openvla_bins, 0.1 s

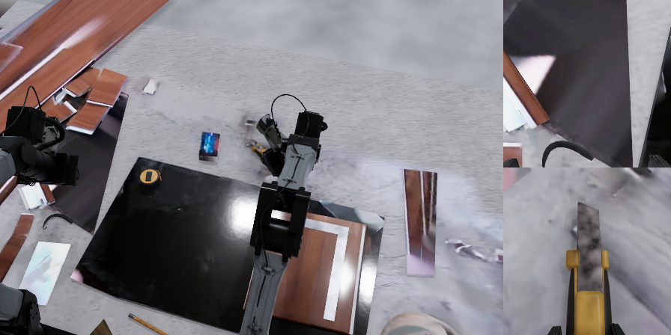R 46 -27 1309, -45 1 89, 77 -49 40, 31. L -444 16 1124, 1 18 98, 100 4 -1, 82. Camera 1035, 0 -61 -79

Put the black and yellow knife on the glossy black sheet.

128 120 119 130 128 128 0 128 128 128 128 128 128 227
